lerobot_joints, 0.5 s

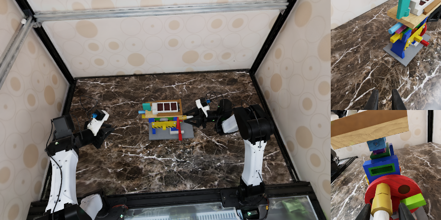R joints 8 125 49 73 -82 10, 361 -90 108, 2 100 -1, 97 -2 -23, 34. L joints 16 62 47 -40 50 48, 278 253 201, 57 -63 -53, -74 -67 0, 19. Camera -113 46 927, 54 -4 -84, -7 -100 0
{"right_j1.pos": 7.6, "right_j2.pos": 125.2, "right_j3.pos": 49.0, "right_j4.pos": 72.7, "right_j5.pos": -82.1, "right_j6.pos": 9.8, "right_grip.pos": 36, "left_j1.pos": 16.0, "left_j2.pos": 62.0, "left_j3.pos": 47.3, "left_j4.pos": -40.3, "left_j5.pos": 50.0, "left_j6.pos": 47.7, "left_grip.pos": 20}

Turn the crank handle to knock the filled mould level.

{"right_j1.pos": 7.6, "right_j2.pos": 124.9, "right_j3.pos": 47.7, "right_j4.pos": 76.0, "right_j5.pos": -81.8, "right_j6.pos": -54.8, "right_grip.pos": 37, "left_j1.pos": 16.0, "left_j2.pos": 62.0, "left_j3.pos": 47.3, "left_j4.pos": -40.3, "left_j5.pos": 50.0, "left_j6.pos": 47.7, "left_grip.pos": 20}
